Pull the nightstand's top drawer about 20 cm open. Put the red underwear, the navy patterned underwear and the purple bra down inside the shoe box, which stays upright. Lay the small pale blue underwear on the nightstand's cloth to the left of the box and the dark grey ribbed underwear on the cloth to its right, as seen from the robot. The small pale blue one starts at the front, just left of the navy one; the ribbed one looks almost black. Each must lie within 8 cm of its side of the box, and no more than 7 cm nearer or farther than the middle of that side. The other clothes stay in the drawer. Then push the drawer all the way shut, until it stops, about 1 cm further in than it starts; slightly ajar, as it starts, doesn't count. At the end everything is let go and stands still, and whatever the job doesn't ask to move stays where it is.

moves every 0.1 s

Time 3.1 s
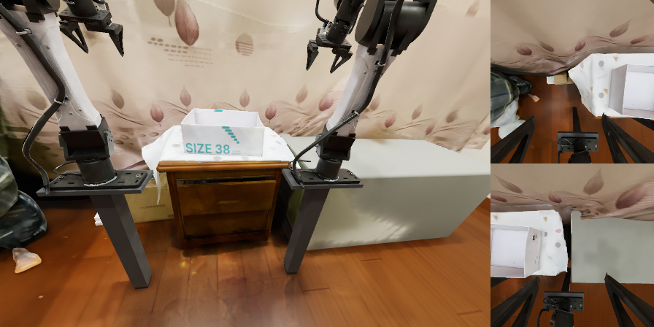C530 R570501431492589544599502513092 L392500410493589546599501514092

R491505492500496498500
R482511483500492496500
R466517468501486493500
R457518456504481490500
R453521450505480489500
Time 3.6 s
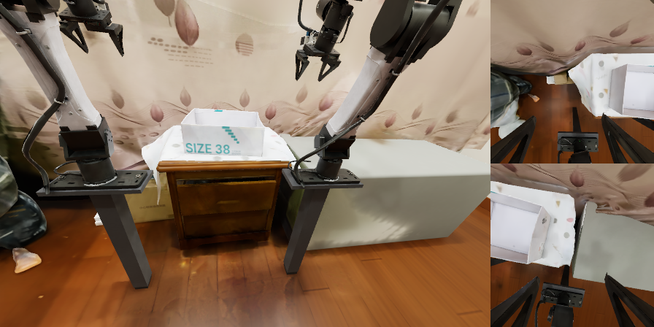C530 R556510419489591539593496536092 L392500410493589546599501514092

R454524450505481488500
R456527453504484488500
R457528455504486488500
R459529457505488489500
R460531459507489490500
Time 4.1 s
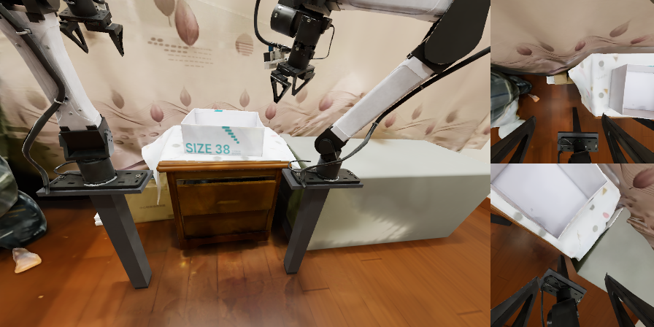C530 R533523395490593535568480571092 L392500410493589546599501514092

R461537462509489489500
R460542465511488490500
R462550469514487490500
R466555471516485490500
R472559475518483490500
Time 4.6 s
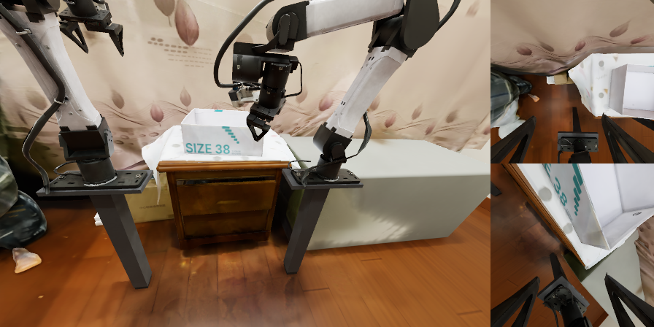C530 R517544379496590543542462583092 L392500410493589546599501514092

R475562478520481489500
R478564482521479488500
R478564483522478489500
R481566494520479490500
R483568503519479490500
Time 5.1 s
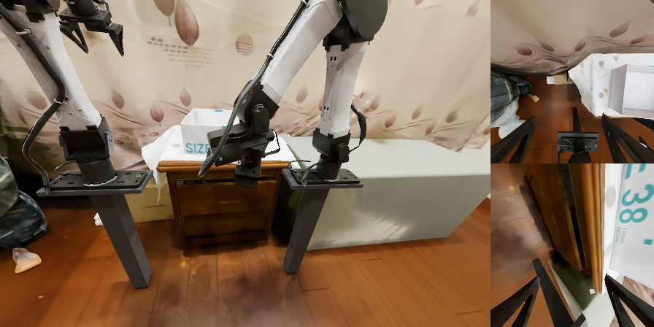C530 R507575368494580560509441580092 L392500410493589546599501514092

R489566519516483491500
R494564527515485491500
R498548528512488491500
R501535527511491491500
R499515518508494495500
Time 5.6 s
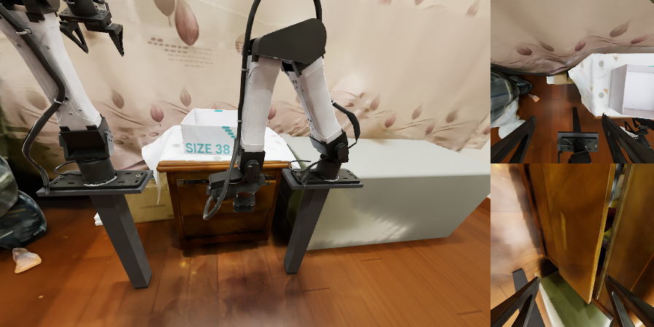C530 R503603375489573568489431572092 L392500410493589546599501514092

R499504511506496497500
R499497507505498499500
R498497506504499500500
R498498505503500501500
R498498505503500501500
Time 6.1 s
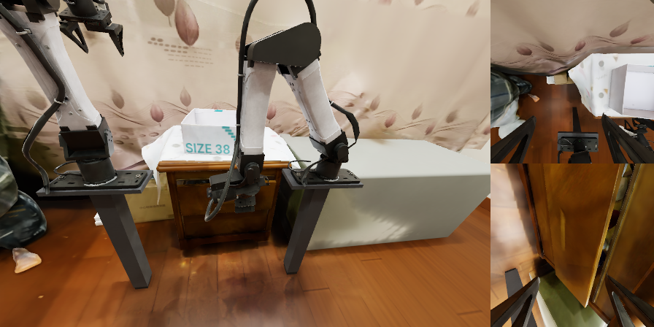C530 R503603377489571569485430570092 L392500410493589546599501514092

R499498504
R500499503
hold
hold
hold
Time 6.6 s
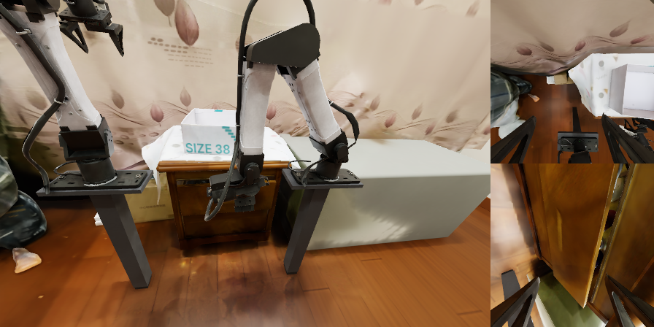C530 R503603378489570571485428568092 L393500410493589546599501514092

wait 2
R499504507
R498507513
R499510520501500499500
R499511521502499497500
R500511518502498496500
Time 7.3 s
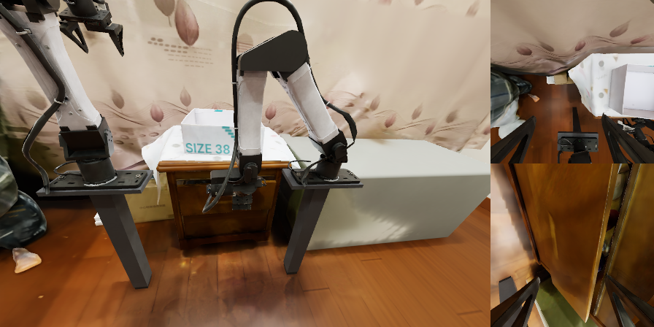C530 R501606383488570571490428569092 L393500410493589546599501514092

R500510515502497496500
R500509509500497496500
R501509504500498496500
R500509503499498497500
R498509504
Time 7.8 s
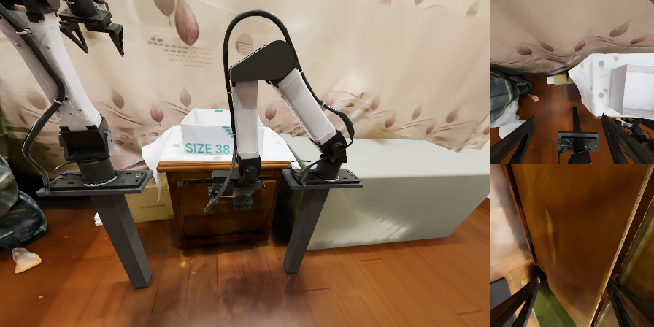C530 R502611387489569571487428568092 L393500410493589546599501514092

R497505503
R498503500
R499502492
R500503485
R502502472496500500500
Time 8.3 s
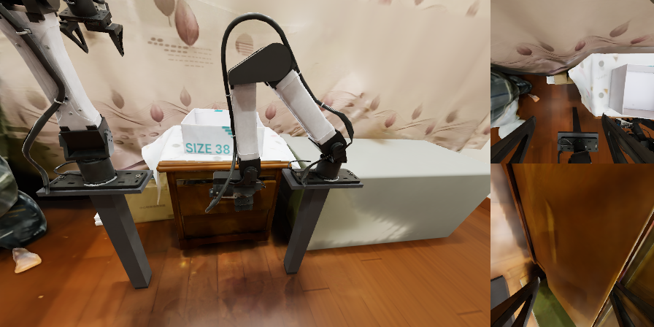C530 R504612387491569572483428568092 L393500410493589546599501514092

R499501460493500502500
R496500448488502505500
R496500437484502505500
R496501429480503506500
R495501425477504507500
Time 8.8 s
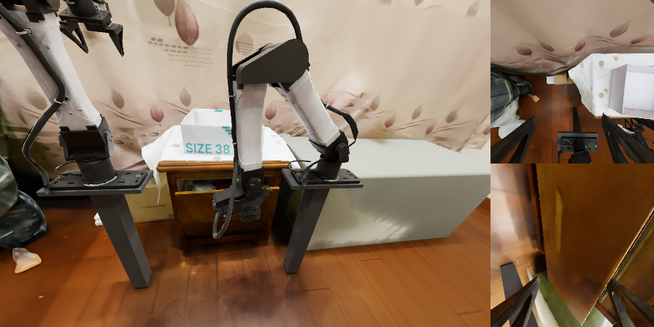C530 R509610373493571570477430568092 L393500410493589546599501514092

R495501422475505506500
R495501420474506505500
R496501418473506504500
R497501416473506504500
R498500417473505503500
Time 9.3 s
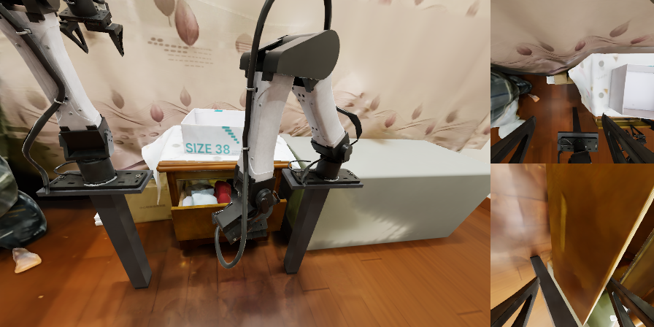C530 R511609354493579561479440577092 L393500410493589546599501514092

R498500418474505502500
R498500424475505501500
R497500429476505500500
R496500441478504500500
R495500451481503500500
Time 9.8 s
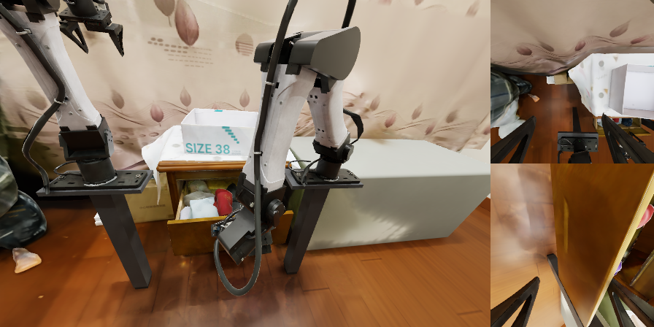C530 R513610341494585553482447583093 L392500410493589546599501514092

R494500459483502500500
R494498463485501500500
R495498464486501500500
R494498465486501500500
R494498467486501500500
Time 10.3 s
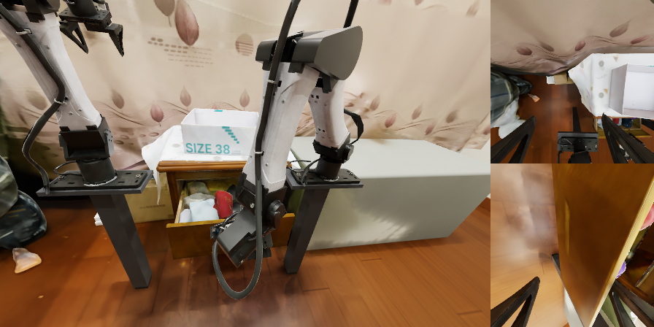C530 R513610338495587549483451585093 L392500410493589546599501514092

R495498471488500500500
R495498476490500500500
R495498483493499500500
R496498490496499500500
R498497495
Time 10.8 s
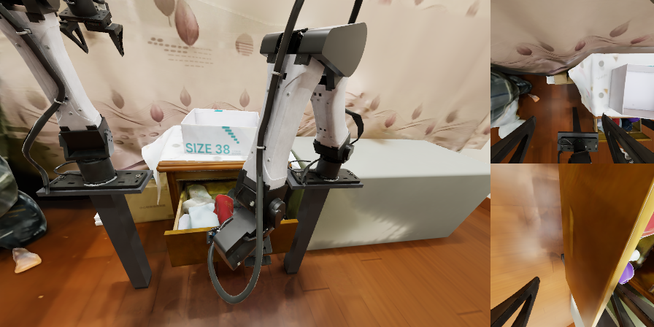C530 R512610331496592540484460590093 L392500410493589546599501514092

R498498498
R498498500
R498498501
R498498501
R499498501
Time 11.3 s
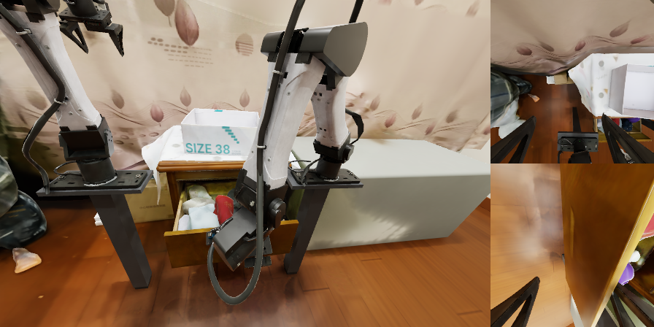C530 R512610331496592539483461590093 L392500410493589546599501514092

R499499501
hold
R500499502
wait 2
R500500502
R501501503
R501500502
R501490500497501499500
R502479497493501499500
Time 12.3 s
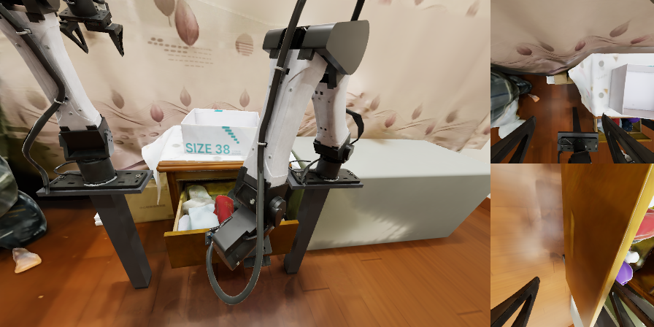C530 R510608329494593537483462591093 L392500410493589546599501514092

R501469499487507501500
R505467506484513501500
R508474519484523503500
R509483529485532504500
R510492534487538506500
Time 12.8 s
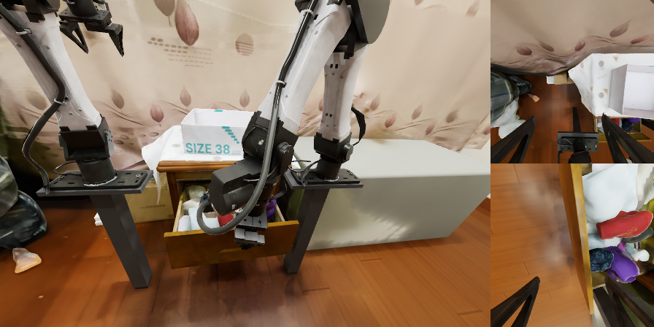C530 R506593327486598517500482598093 L392500410493589546599501514092

R509497534489541507500
R509503535493543507500
R508506536495544507500
R507510538497545507493
R505511541499547509493
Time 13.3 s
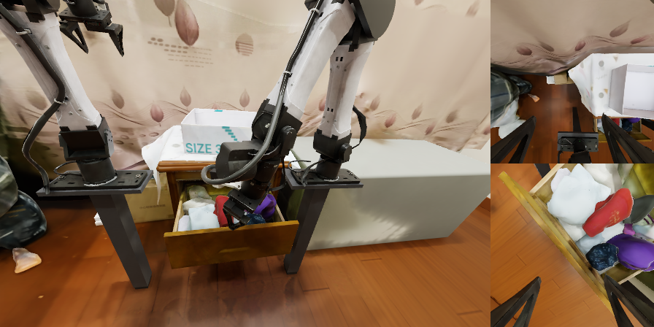C530 R503590336476596511551503586087 L392500410493589546599501514092

R504512543501547509495
R505511544501548510500
R505511544501547510500
R506511544502547509500
R508512540502540507500
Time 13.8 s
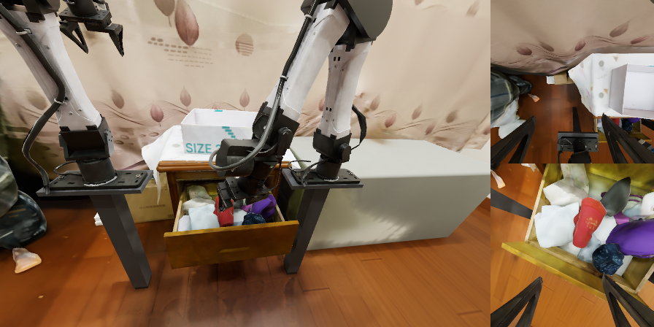C530 R499590344467592522585519549084 L392500410493589546599501514092

R510513536503533504500
R515515530504522500500
R518517526505515497500
R519517523505510495500
R520517522505508494500
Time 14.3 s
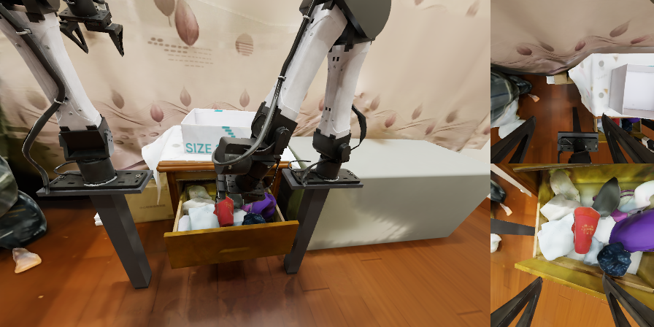C530 R497589347465590526591526532084 L392500410493589546599501514092

R520518521505507493500
R520518521506506493500
R517514517505505494500
R510507510503503497500
R504502505
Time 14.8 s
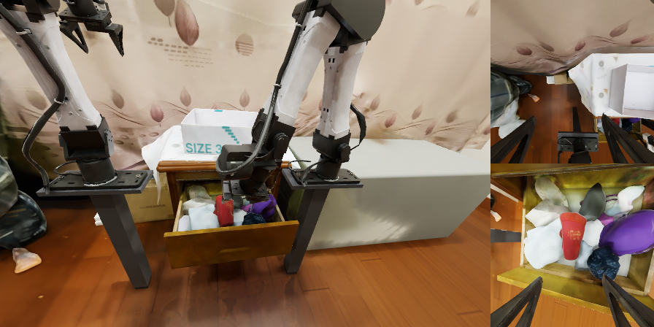C530 R501593352471590532594520528084 L392500410493589546599501514092

R503501502
R502501501
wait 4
R496509504500499500495
R492518507500499500495
R488528512500498500491
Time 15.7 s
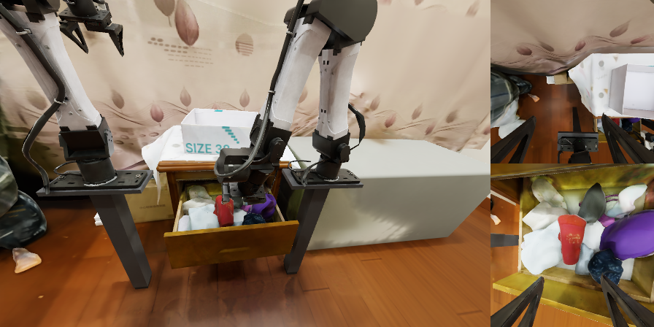C530 R500597354471590533594521525078 L392500410493589546599501514092

R485533514500497500491
R487533513500496499491
R489530510500495497494
R488525505499495498500
R484522501498496500500
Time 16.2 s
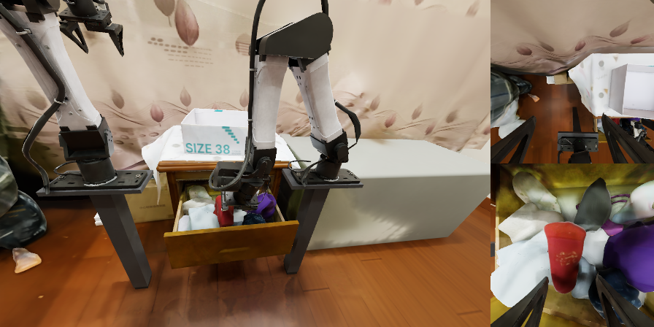C530 R497610361473590535595519525067 L393500410493589546599501514092

R480519498497496502500
R481518498497496501500
R488513498498496500495
R493510496498496499495
R495505495498497499491
